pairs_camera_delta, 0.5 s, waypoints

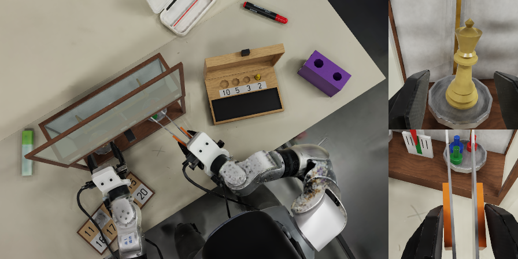R -18 25 867, -66 -48 58, 65 -75 13, 29. L -219 42 872, -42 -87 26, 91 -42 6, 48. Camera 952, 0 -18 -98

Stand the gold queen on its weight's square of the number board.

R: position x=+0 y=+0 z=+0 grip=-2 | L: position x=-6 y=-14 z=+5 rotation rx=-0.2 ry=-0.7 rz=+0.1 grip=-1
